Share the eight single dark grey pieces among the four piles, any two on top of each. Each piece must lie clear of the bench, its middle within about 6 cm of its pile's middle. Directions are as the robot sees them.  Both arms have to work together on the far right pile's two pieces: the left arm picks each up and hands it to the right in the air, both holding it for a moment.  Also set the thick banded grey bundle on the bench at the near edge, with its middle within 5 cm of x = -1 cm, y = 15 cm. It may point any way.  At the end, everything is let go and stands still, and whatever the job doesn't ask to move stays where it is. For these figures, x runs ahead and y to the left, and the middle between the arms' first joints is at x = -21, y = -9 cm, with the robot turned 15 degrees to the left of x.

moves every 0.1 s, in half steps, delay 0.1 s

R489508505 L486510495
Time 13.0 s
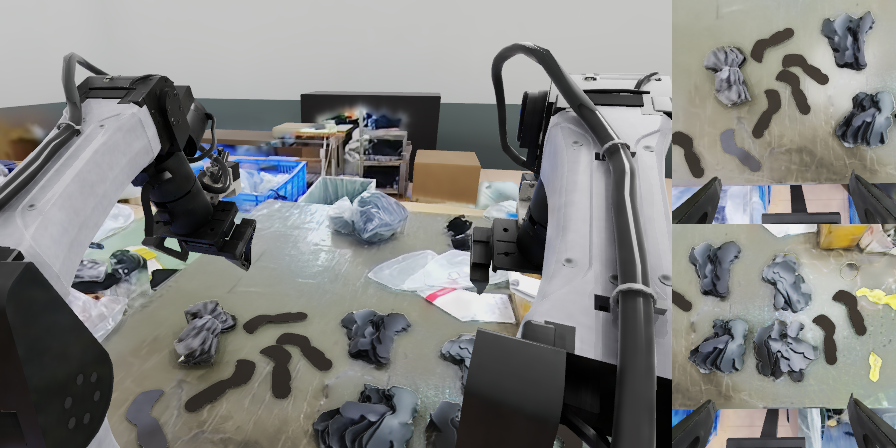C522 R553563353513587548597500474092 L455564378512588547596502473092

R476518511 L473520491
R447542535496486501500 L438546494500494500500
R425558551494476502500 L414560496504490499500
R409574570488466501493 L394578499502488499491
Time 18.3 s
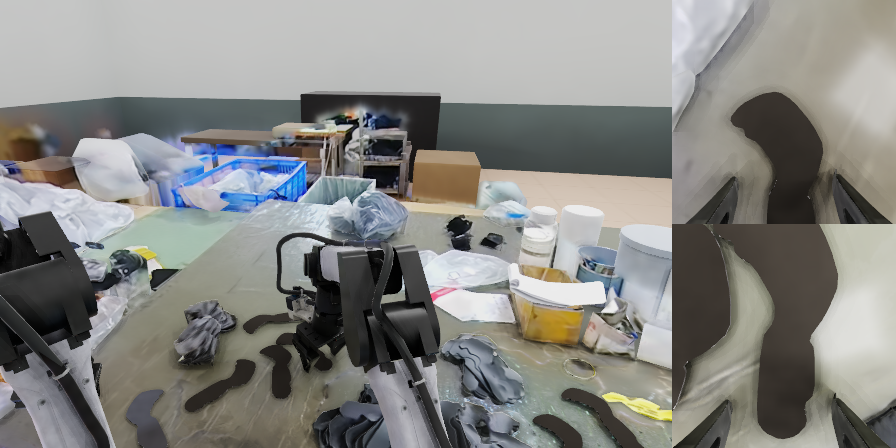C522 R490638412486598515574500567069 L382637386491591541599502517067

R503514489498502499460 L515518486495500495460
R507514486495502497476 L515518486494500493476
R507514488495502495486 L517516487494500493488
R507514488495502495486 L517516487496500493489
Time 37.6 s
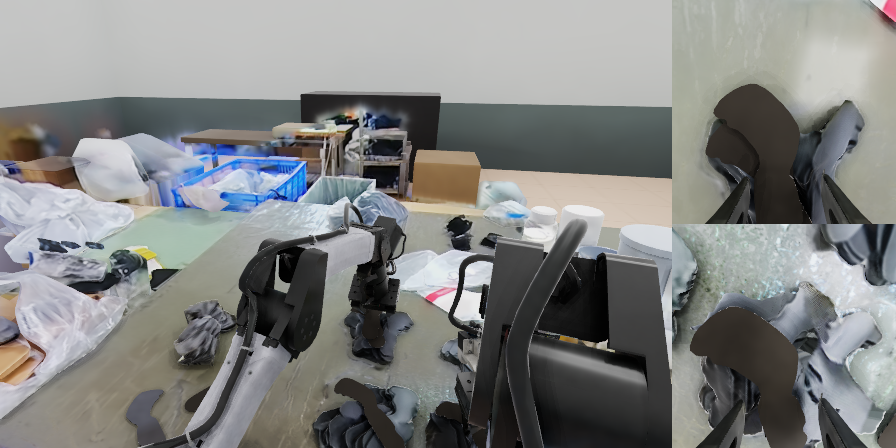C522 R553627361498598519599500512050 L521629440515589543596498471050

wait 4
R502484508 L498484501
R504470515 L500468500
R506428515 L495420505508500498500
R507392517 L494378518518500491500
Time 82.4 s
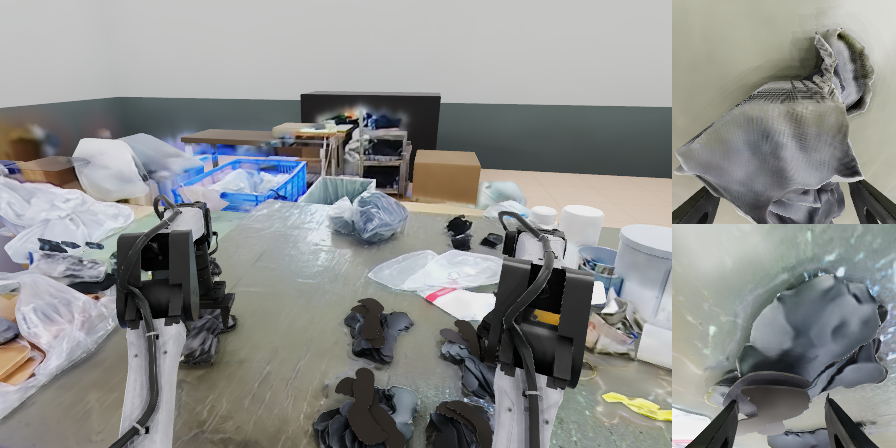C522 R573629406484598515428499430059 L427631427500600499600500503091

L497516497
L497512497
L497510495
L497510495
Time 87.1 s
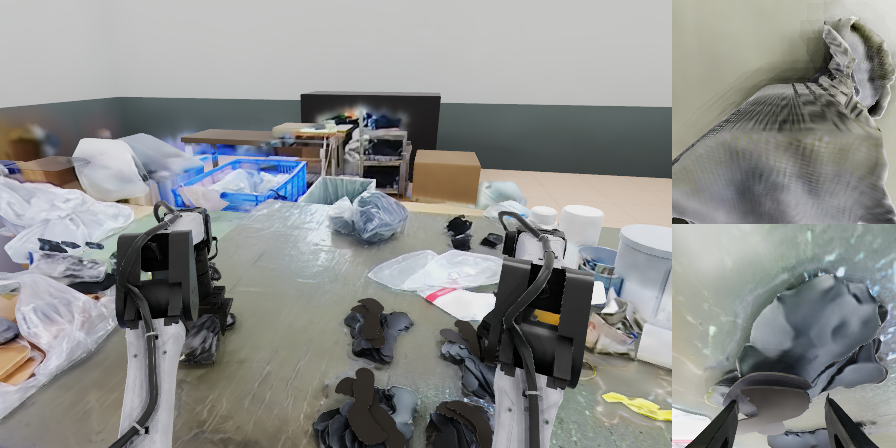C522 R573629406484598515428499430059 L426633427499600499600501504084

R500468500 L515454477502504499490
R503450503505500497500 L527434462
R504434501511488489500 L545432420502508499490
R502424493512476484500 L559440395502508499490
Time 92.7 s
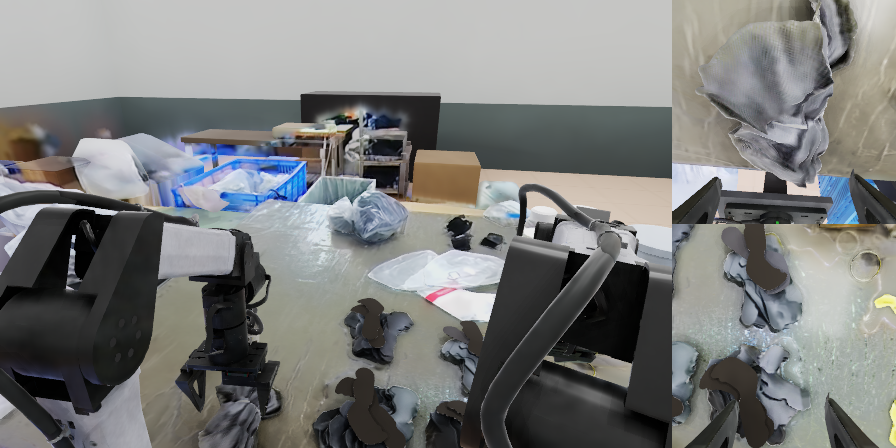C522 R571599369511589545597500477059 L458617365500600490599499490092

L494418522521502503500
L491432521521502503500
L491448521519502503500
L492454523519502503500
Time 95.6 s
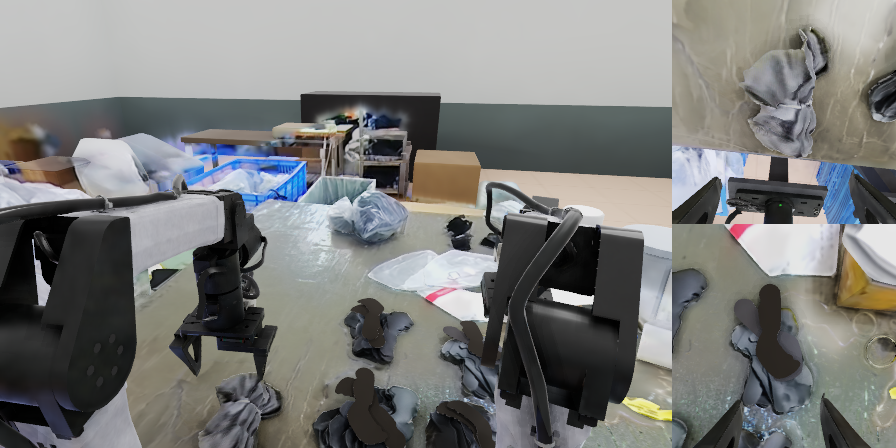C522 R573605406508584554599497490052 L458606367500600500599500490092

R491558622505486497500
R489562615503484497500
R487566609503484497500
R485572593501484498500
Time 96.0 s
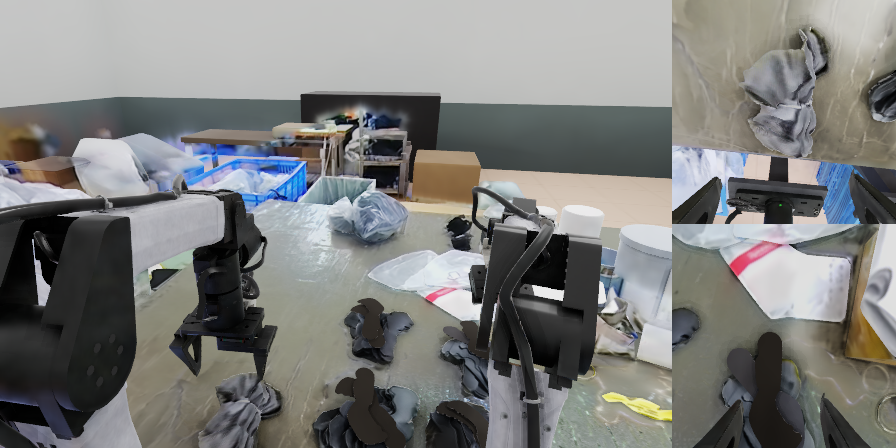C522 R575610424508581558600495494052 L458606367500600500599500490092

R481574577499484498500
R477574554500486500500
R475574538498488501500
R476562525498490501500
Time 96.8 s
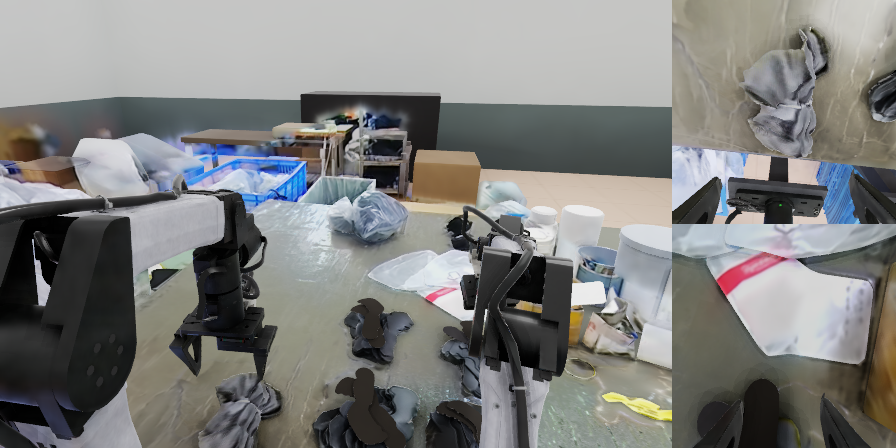C522 R576621436506580560600493499052 L458606367500600500599500490092

R476534511496494501500
R475534509496494501500
R475536507494494502500
R479534506495494503500
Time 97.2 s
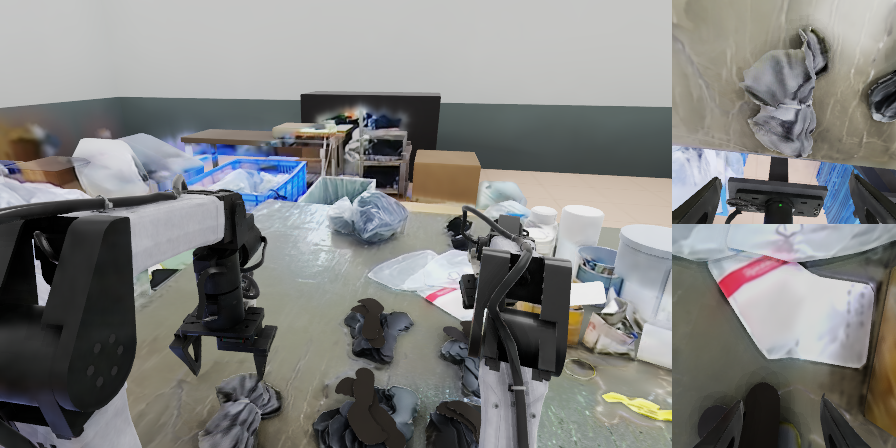C522 R575622437506579560600493500052 L458606367500600500599500490092

R486526502
R496508501
R500494500
R500494500
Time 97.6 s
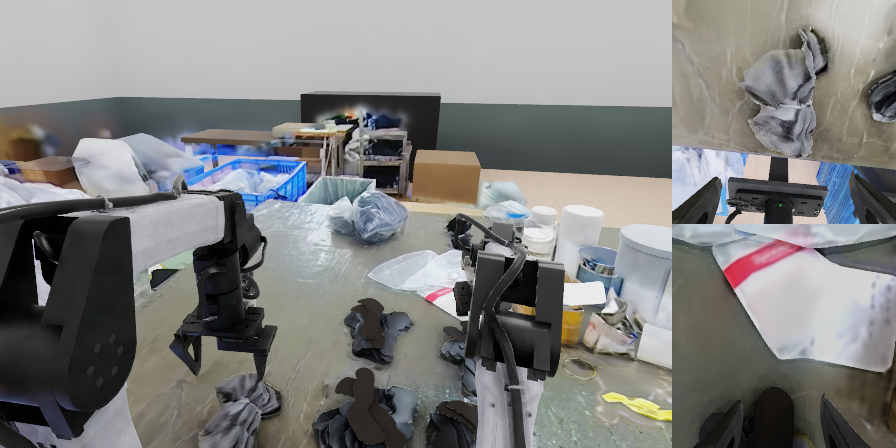C522 R573626437503581559600494502052 L458606367500600500599500490092

R500494500
R500494500
R502494499
R502494499
R502494499
R502494499
R502494499
R502494499
R502496499
R502496499
R502496499
R502496499
R500496500
R502496499
R500504494501500498494
R497514488501500498494
R495524483
R498522486
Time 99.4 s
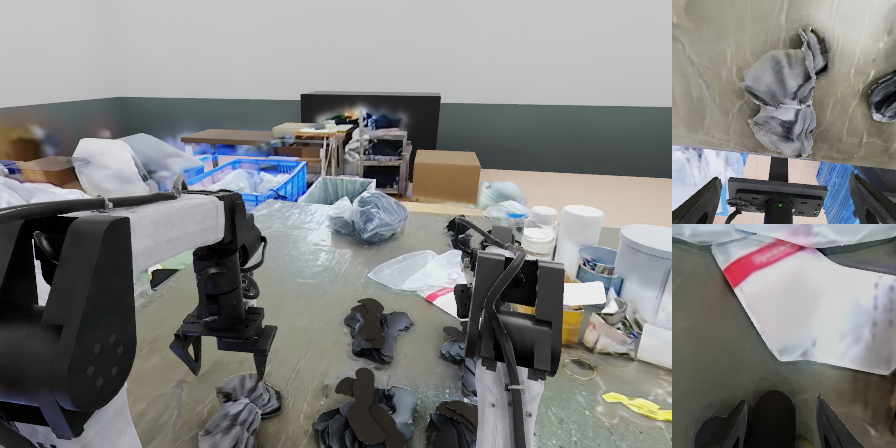C522 R573630437503581559600494503047 L458606367500600500599500490092

R500512492
R500508494
R500508492
R500508492
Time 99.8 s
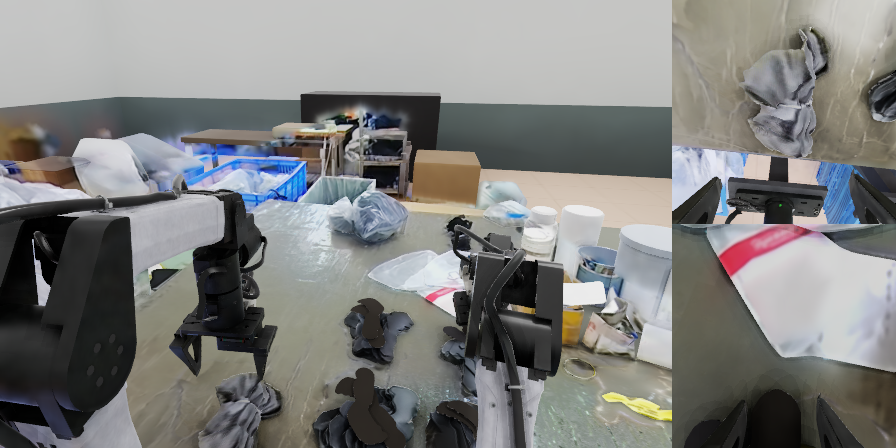C522 R573632437504580559600494503047 L458606367500600500599500490092

R500504494
R500502492
R500500492
R500502492
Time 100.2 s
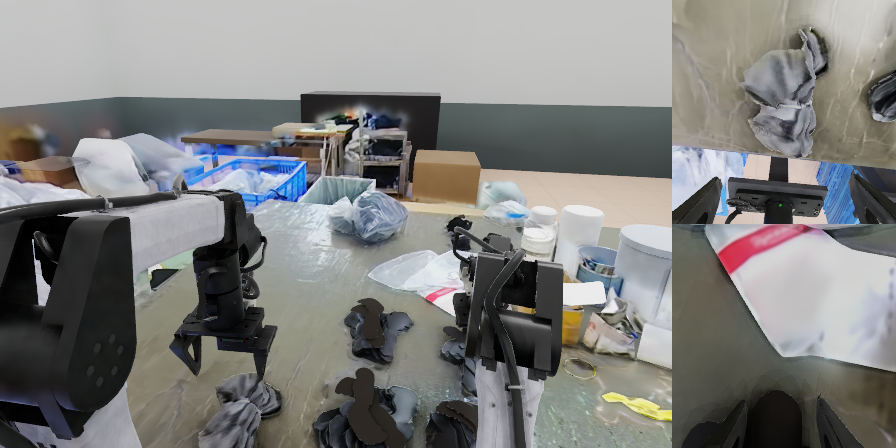C522 R573632437504580560600494503047 L458606367500600500599500490092

R500500494
R500500494
R501496496
R501494498
R501492498
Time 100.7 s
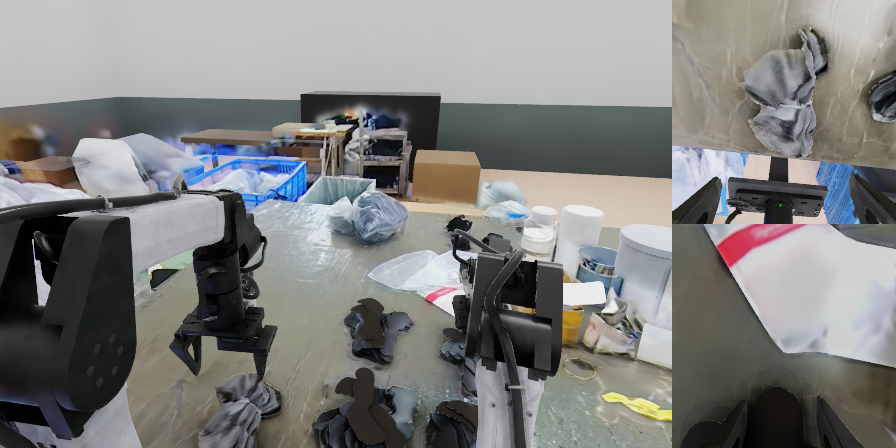C522 R572634436503581559600494503047 L458606367500600500599500490092

R502492499
R502496499
hold
hold
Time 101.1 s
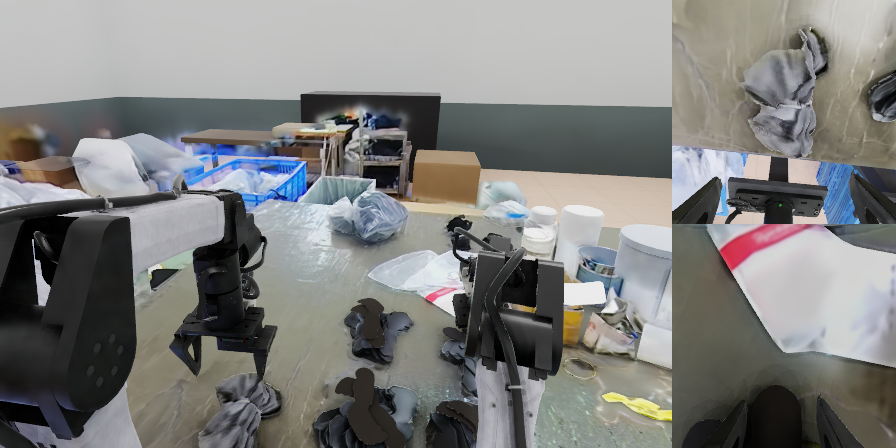C522 R572632436503580559600494503047 L458606367500600500599500490092

hold
R502502499498502501476
R502502499498500501476
R502500499500500500488
R501500502500500500488
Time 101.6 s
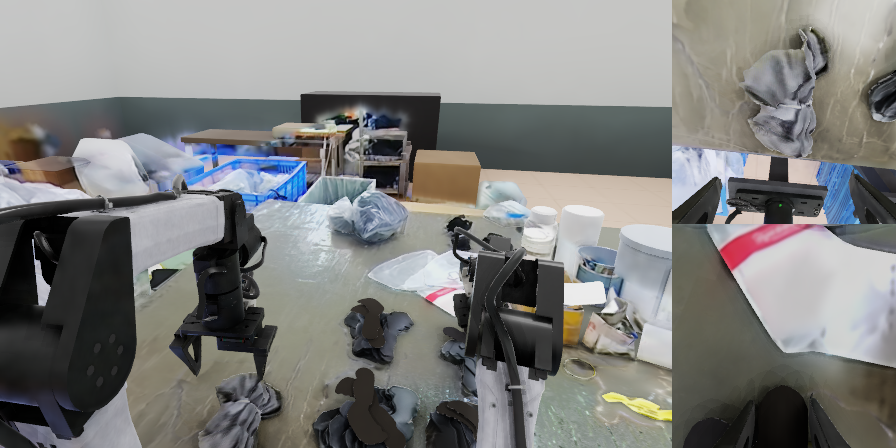C522 R572632436503580559600494503036 L458606367500600500599500490092

R500500500500500500488
R502500501
R501500502
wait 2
R501494502
R500486500
R502480499
R502474499
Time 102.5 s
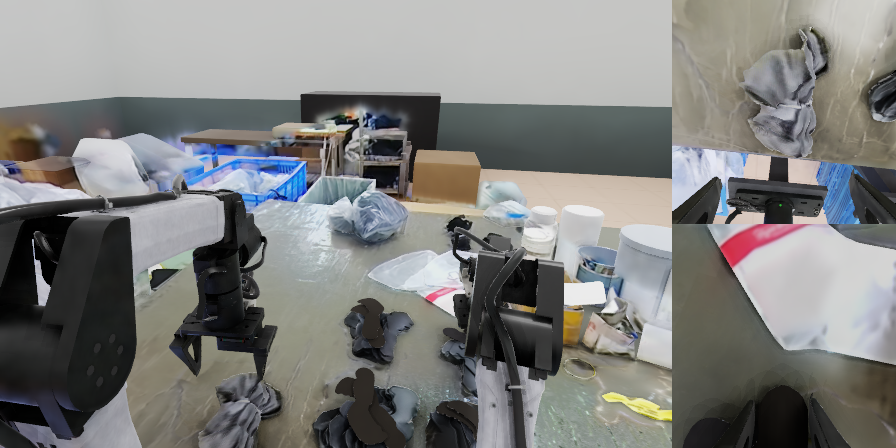C522 R572633435503581558600494503036 L458606367500600500599500490092

R503472495
R501470489
R500478484
R500492477
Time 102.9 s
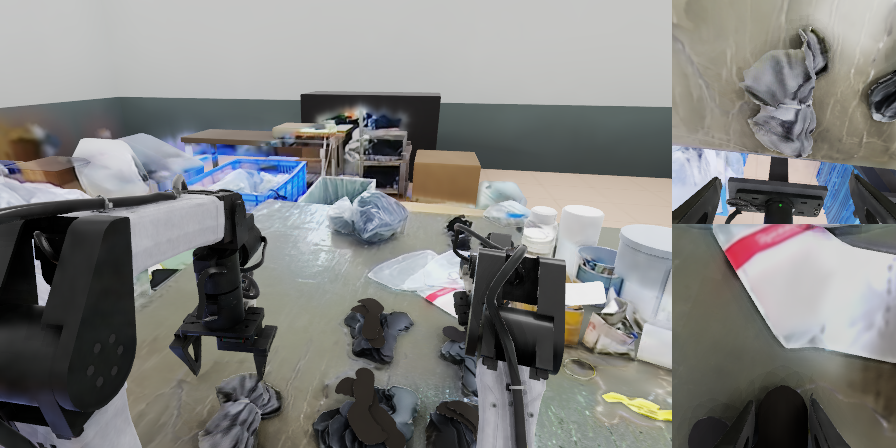C522 R572629434503580559600493503036 L458606367500600500599500490092

R500506475
R502514477
R504512482
R505506488
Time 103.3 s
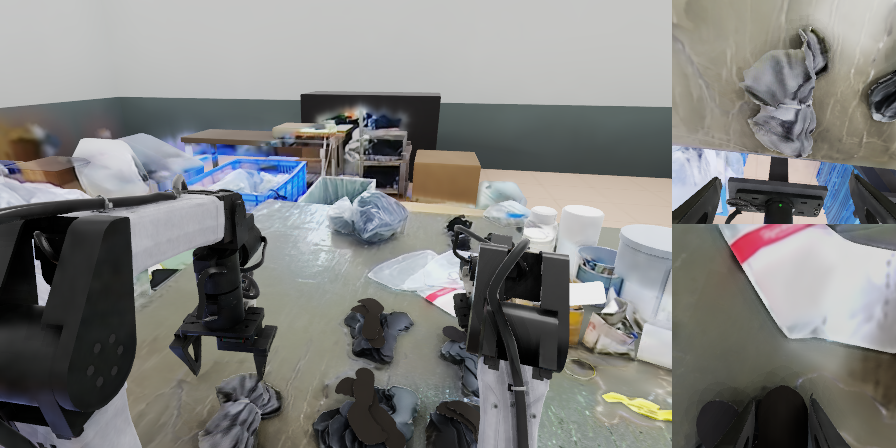C522 R571630432504581559600493503036 L458606367500600500599500490092

R504502493501502502517
R505498495501502502517
R505498495501502502511
R505498495
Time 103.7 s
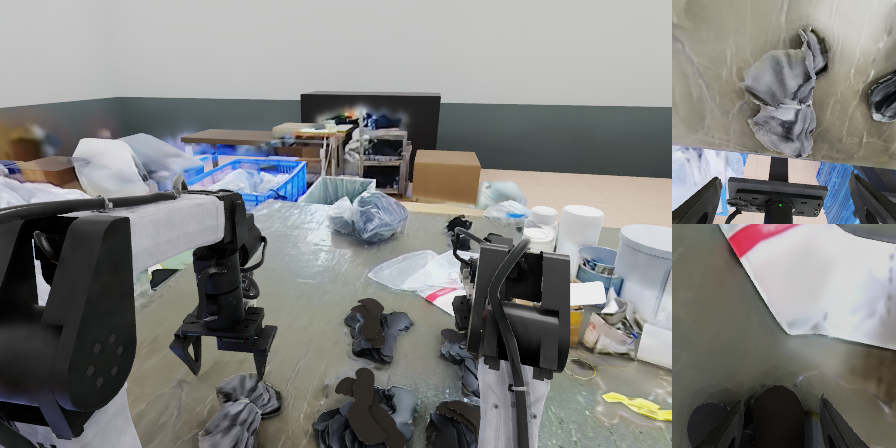C522 R571631431503581559600493503051 L458606367500600500599500490092

R505498495
R503498495
hold
hold
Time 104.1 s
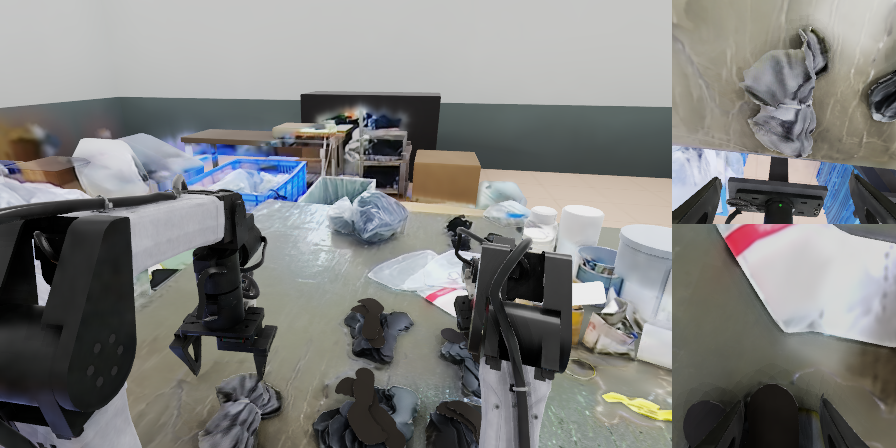C522 R572631431504581559600493503051 L458606367500600500599500490092

hold
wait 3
R500488500
R502476499
R502464501
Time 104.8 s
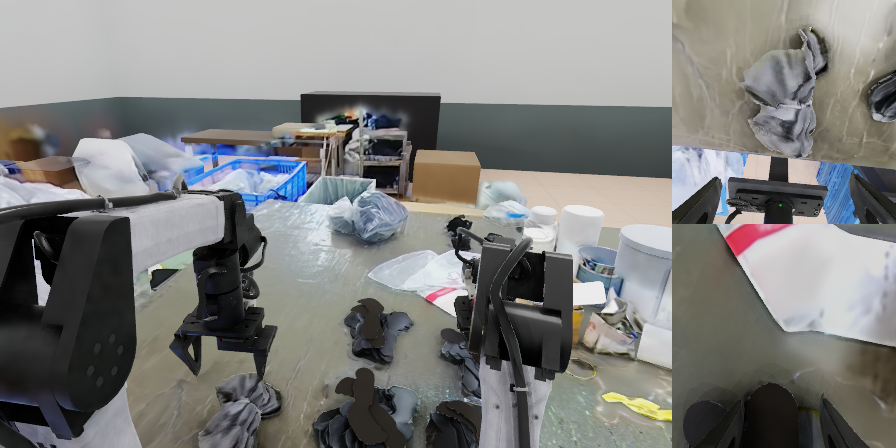C522 R572631430503581558600494503051 L458606367500600500599500490092

R503454505
R505424505
R504398501506502498500
R505386474504504499500
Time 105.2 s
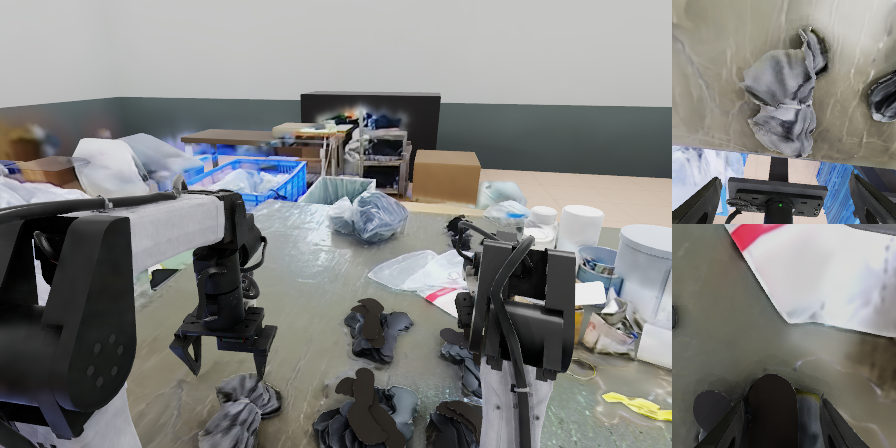C522 R571627428502583555600495503051 L458606367500600500599500490092

R506388451502508499500
R505410424497510503500
R500442405491510504500
R499476403487510506500
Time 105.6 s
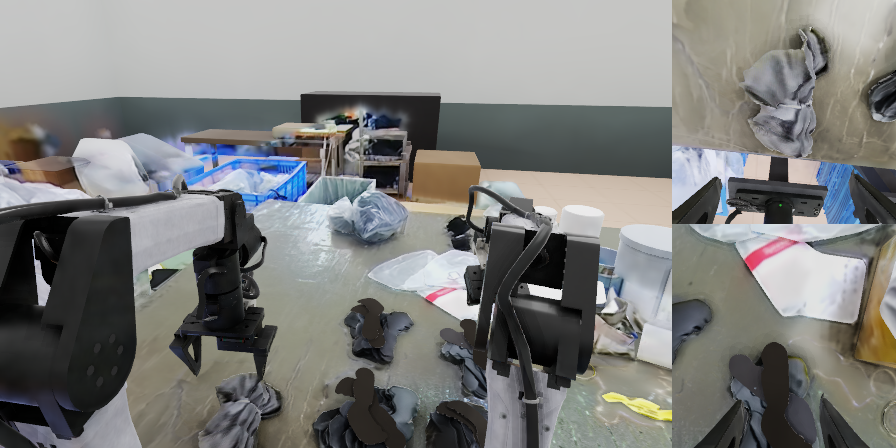C522 R572606416504583556600496499051 L458606367500600500599500490092

R497492410487510506500
R497500424489508505500
R498500436491506504500
R499504457493504504500
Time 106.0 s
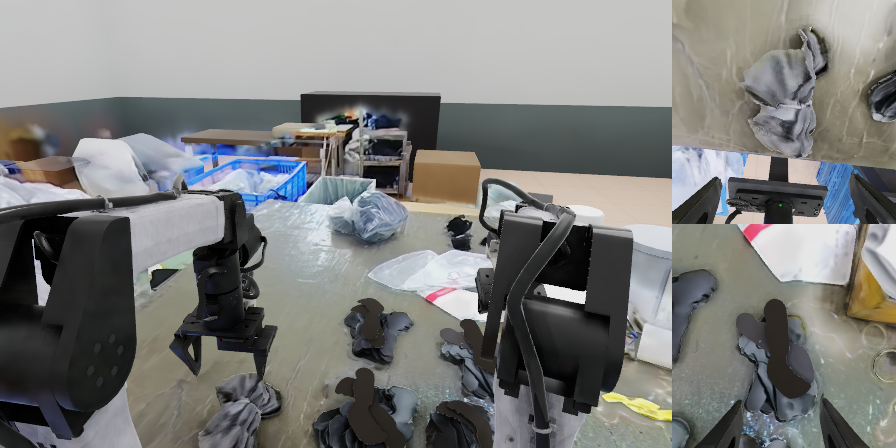C522 R571603404505585552600498495051 L458606367500600500599500490092

R498508469493502504500
R498512484493500504500
R497514490495500503500
R497512495
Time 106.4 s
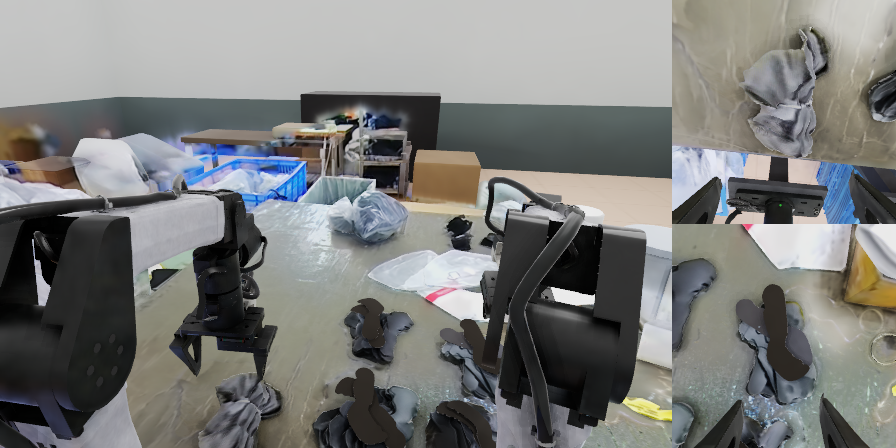C522 R571603399505586550600499493051 L458606367500600500599500490092

R497512497
R498508499
R499508498
R499508498
R499506498
R499506498
R499506498
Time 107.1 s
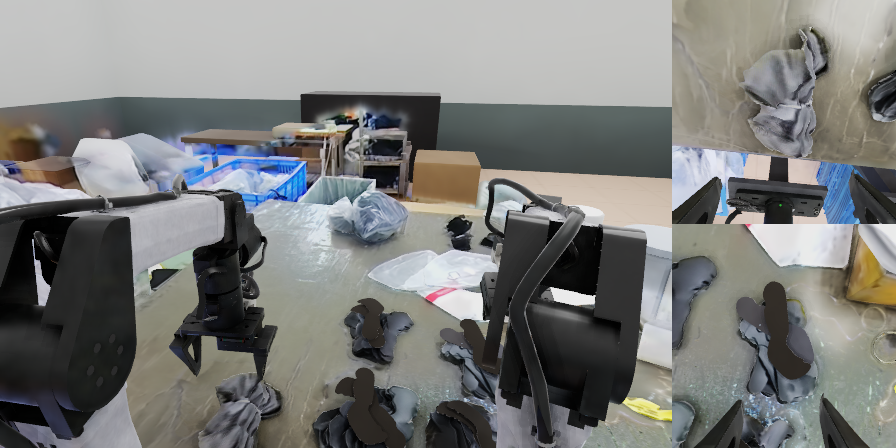C522 R571603399504587550600499493051 L458606367500600500599500490092

R500506500
R500506500
R500506500
R500506500
R500506500
R500504500
R500504500
R500504500
R501504502
R501504502
R501504502
R501504502
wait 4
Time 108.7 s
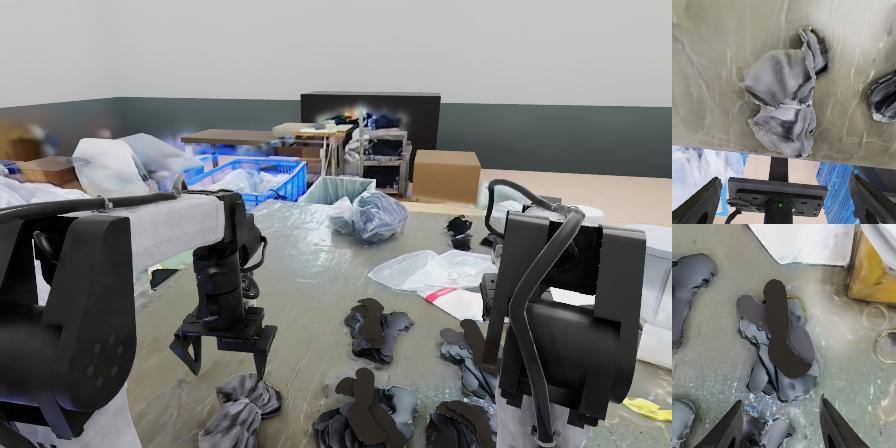C522 R571604399504587549600500493051 L458606367500600500599500490092

hold
hold
hold
hold
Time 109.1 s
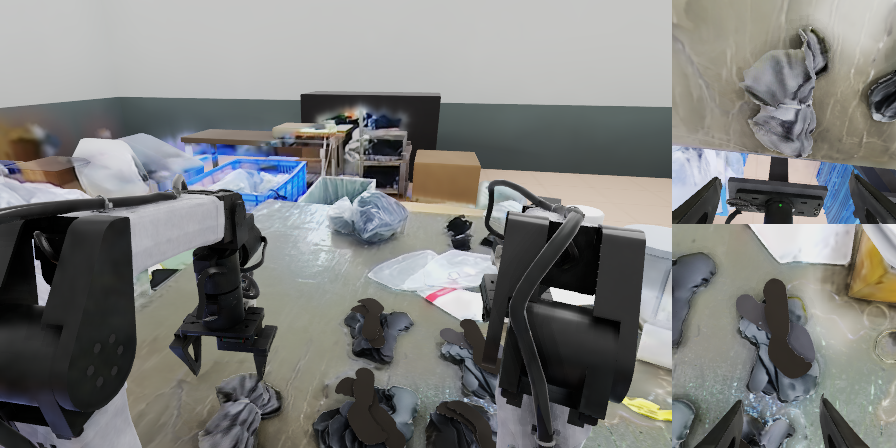C522 R571604399504587549600500493051 L458606367500600500599500490092

hold
hold
hold
hold
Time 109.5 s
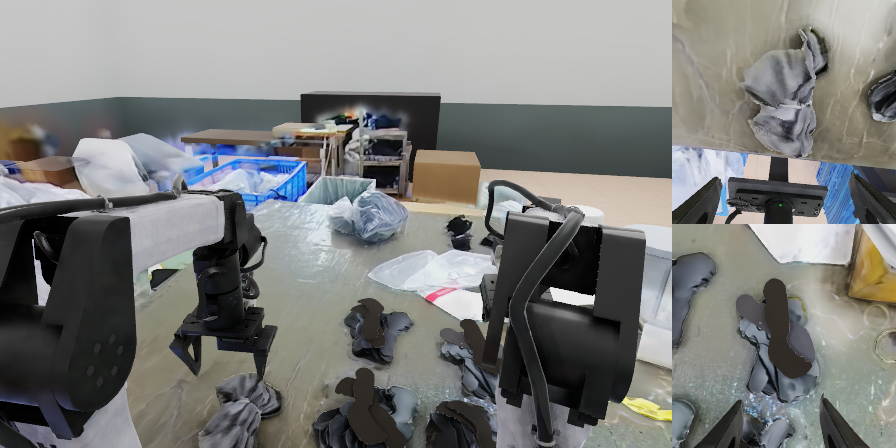C522 R571604399504587549600500493051 L458606367500600500599500490092

hold
hold
hold
hold
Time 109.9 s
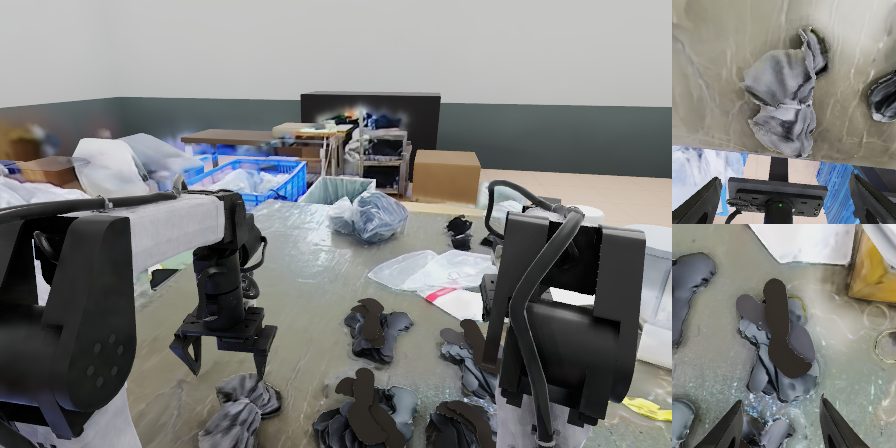C522 R571604399504587549600500493051 L458606367500600500599500490092

done
